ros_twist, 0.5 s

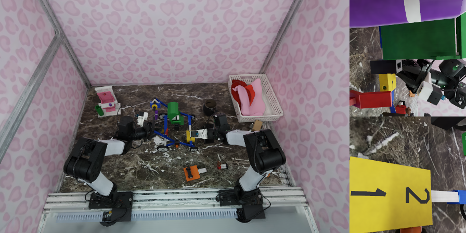R 332 -127 46, 39 63 -67, 87 -1 50, 16. L 315 75 134, 35 -90 -24, -3 -27 96, 33. Camera -178 11 986, 55 -1 -83, -2 -100 0

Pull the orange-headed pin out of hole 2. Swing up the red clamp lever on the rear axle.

right_twist: {linear: {x: 0.000, y: 0.000, z: 0.000}, angular: {x: 0.00, y: 0.00, z: 0.00}}
right_gripper: {position: 0.000}
left_twist: {linear: {x: -0.007, y: 0.010, z: -0.015}, angular: {x: 0.07, y: -0.66, z: -0.26}}
left_gripper: {position: 0.050}
